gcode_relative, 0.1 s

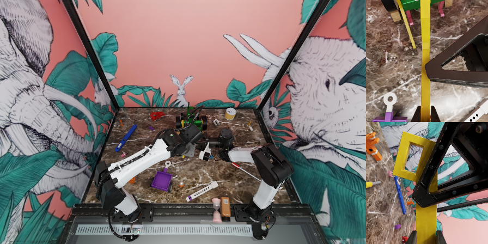R 296 23 207, -1 100 4, 25 -3 97, 18. L 254 46 219, 47 -14 -87, -24 -97 2, 8. Camera -118 71 880, 63 -2 -77, 0 -100 2

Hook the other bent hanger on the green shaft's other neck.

T1 G91 G1 X0.0 Y0.0 Z0.0 A0.0 B0.0 C0.0 S35.9
T2 G91 G1 X0.0 Y0.0 Z0.0 A0.0 B0.0 C0.0 S0.0
